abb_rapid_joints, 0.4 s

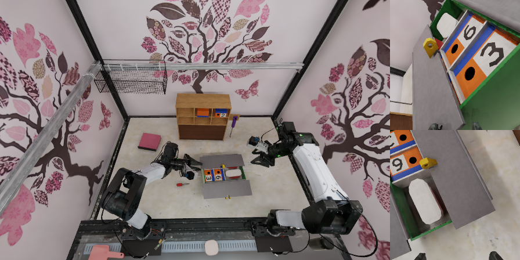R joints -3 78 76 -76 -33 -68, 261 -224 225, 21 53 -82, 93 -36 0, 52. L joints -23 92 40 11 59 89, 267 37 125, 3 -94 -34, -59 26 -76, 28. Camera -112 77 890, 64 -2 -77, -2 -100 1
T_ROB_R: MoveAbsJ [-2.9,77.7,76.5,-76.2,-33.3,-68.1], vmax, fine, tool0;
T_ROB_R: g_MoveTo 52.3;
T_ROB_L: MoveAbsJ [-22.9,91.6,40.3,11.4,59.0,89.3], vmax, fine, tool0;
T_ROB_L: g_MoveTo 27.9;

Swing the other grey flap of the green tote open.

T_ROB_R: g_MoveTo 51.7;
T_ROB_L: MoveAbsJ [-21.9,90.9,53.3,-3.0,59.1,56.5], vmax, fine, tool0;
T_ROB_L: g_MoveTo 14.7;
